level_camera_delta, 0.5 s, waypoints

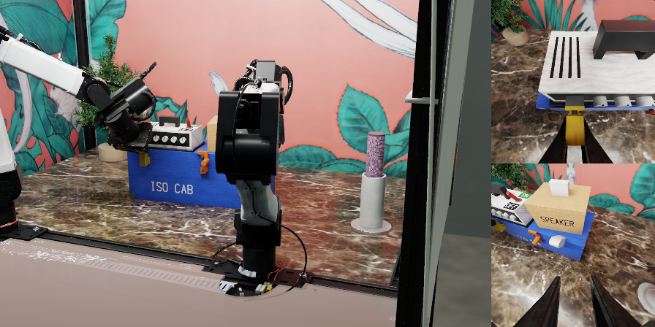R 25 323 1296, -6 58 81, 100 0 8, 41. L -258 375 1445, 22 65 73, 96 0 -28, 16. Camera 518, 0 27 96, 100 0 0

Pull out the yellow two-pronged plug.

R499500500500500500499 L496498488501499499484
